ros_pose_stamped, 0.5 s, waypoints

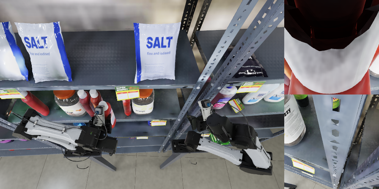R 108 -300 607, 77 30 -57, 35 -93 -2, 80. L 125 155 586, 90 -15 -40, -16 -99 1, 44. Camera -189 -9 1302, 52 -3 -86, -4 -100 2
right_pose: {position: {x: 0.1082, y: -0.3001, z: 0.6069}, orientation: {x: -0.871, y: -0.155, z: -0.457, w: 0.092}}
right_gripper: {position: 0.0803}
left_pose: {position: {x: 0.1247, y: 0.1547, z: 0.5859}, orientation: {x: 0.834, y: -0.065, z: 0.545, w: 0.046}}
left_gripper: {position: 0.0436}

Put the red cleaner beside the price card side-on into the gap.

right_pose: {position: {x: 0.1082, y: -0.3001, z: 0.6069}, orientation: {x: -0.871, y: -0.156, z: -0.458, w: 0.092}}
right_gripper: {position: 0.0798}
left_pose: {position: {x: 0.1404, y: 0.1617, z: 0.6017}, orientation: {x: 0.796, y: -0.058, z: 0.601, w: 0.042}}
left_gripper: {position: 0.0000}
